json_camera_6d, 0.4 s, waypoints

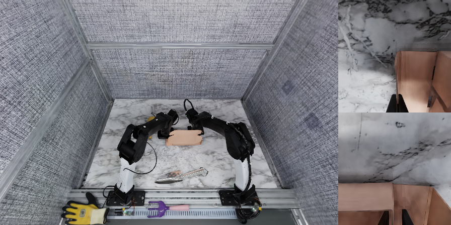R 171 158 980, -1 51 86, 100 -5 4, 16. L -23 171 955, -1 54 84, 100 -3 3, 2. Camera 881, 0 -64 -77
{"right": {"position": [0.171, 0.158, 0.980], "rotation": [-0.060, -0.858, 0.509, 0.998, -0.047, 0.038], "gripper": 0.016}, "left": {"position": [-0.023, 0.171, 0.955], "rotation": [-0.041, -0.841, 0.539, 0.999, -0.027, 0.034], "gripper": 0.002}}

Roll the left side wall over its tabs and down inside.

{"right": {"position": [0.170, 0.130, 0.952], "rotation": [-0.042, -0.854, 0.518, 0.982, 0.059, 0.177], "gripper": 0.016}, "left": {"position": [-0.023, 0.171, 0.955], "rotation": [-0.041, -0.842, 0.538, 0.999, -0.027, 0.034], "gripper": 0.000}}
